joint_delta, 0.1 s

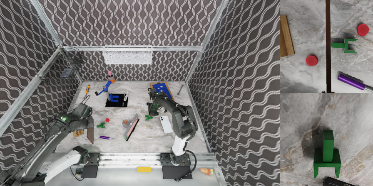R joints 21 105 75 -57 -13 105, 307 -148 74, -3 22 -97, -100 -10 1, 34. L joints -24 53 57 -75 -15 -36, 181 273 191, 37 13 -92, 26 -97 -3, 4. Camera -105 -61 883, 62 0 -79, 0 -100 1

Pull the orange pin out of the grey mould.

R523491560419482470501 L618463483557532622496
